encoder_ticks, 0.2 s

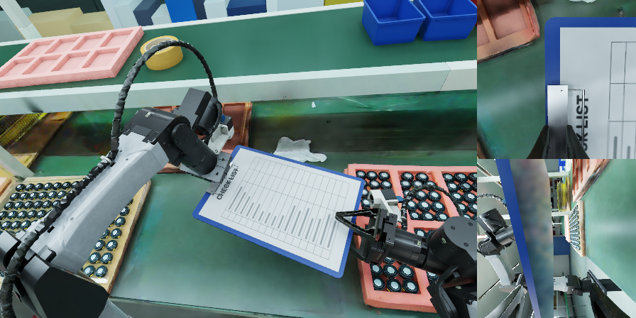R joints 16 75 18 55 -55 90, 255 -94 197, 33 94 -2, -2 -1 -100, 67. L joints -22 98 100 -71 -1 -2, 359 169 227, 35 -12 -93, -33 -94 -1, 19. Camera -1 5 708, 63 19 -75, 12 -98 -15
2228,2897,2249,2679,1425,3067,67,1795,3158,3186,1242,2034,2022,19

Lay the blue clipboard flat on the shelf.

2240,2909,2250,2693,1441,3077,66,1795,3158,3186,1245,2034,2022,0
